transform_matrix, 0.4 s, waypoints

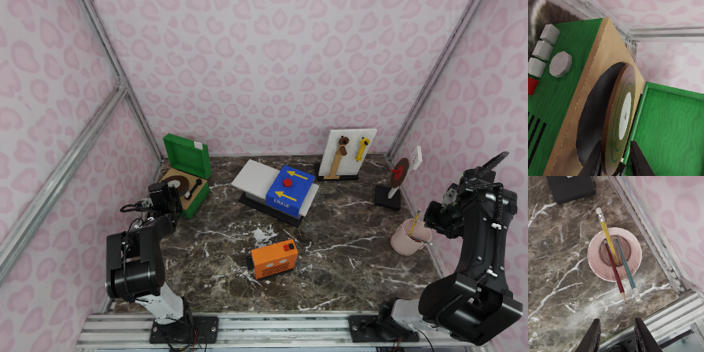R 232 -448 227, 22 -14 -97, -54 -84 0, 31. L 446 420 109, 83 23 -51, 49 13 86, 24. Camera -111 64 887, 64 -1 -77, -1 -100 0
right matrix: 0.812 -0.541 0.216 0.232 -0.522 -0.841 -0.143 -0.448 0.259 0.003 -0.966 0.227; gripper: 0.031
left matrix: -0.263 0.490 0.831 0.446 0.965 0.126 0.231 0.420 0.008 0.863 -0.505 0.109; gripper: 0.024

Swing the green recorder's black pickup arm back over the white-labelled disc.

right gripper: 0.030
left matrix: -0.259 0.506 0.823 0.420 0.966 0.124 0.227 0.413 0.013 0.854 -0.521 0.112; gripper: 0.026
